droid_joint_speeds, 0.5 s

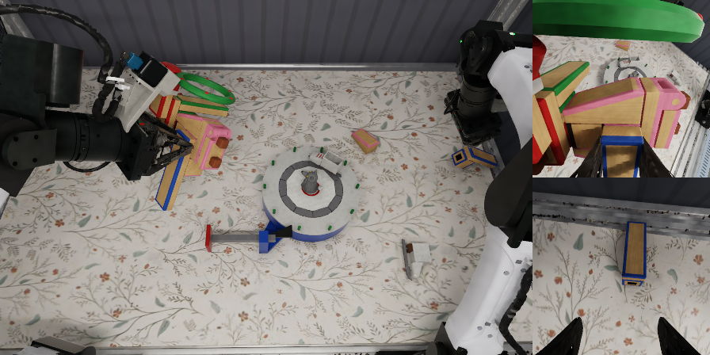R joints -9 127 117 -72 21 73, 448 -441 115, 8 -37 -93, -99 -11 -4, 67. L joints -15 76 78 -51 36 16, 299 120 286, 36 -70 -61, -76 -60 24, 31. Camera 3 4 709, 49 -2 -87, -1 -100 2

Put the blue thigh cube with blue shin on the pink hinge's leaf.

[-0.08, 0.07, 0.08, -0.04, -0.05, 0.00, 0.27, 0.01, 0.01, 0.01, -0.01, 0.01, 0.02, 1.00]
